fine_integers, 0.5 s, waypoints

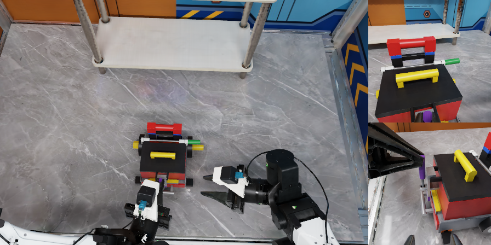R 158 -108 126, 17 92 -34, 98 -17 1, 35. L 154 5 147, 95 -25 -17, -25 -97 2, 9. Camera -43 -40 890, 43 -1 -90, 2 -100 2
15845,-10840,12580,-16059,-13636,-11396,3472,15420,532,14685,22614,-2701,18965,913

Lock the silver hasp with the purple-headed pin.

15846,-10843,12564,-16062,-13634,-11395,3574,15313,419,12579,22728,-2883,19018,0
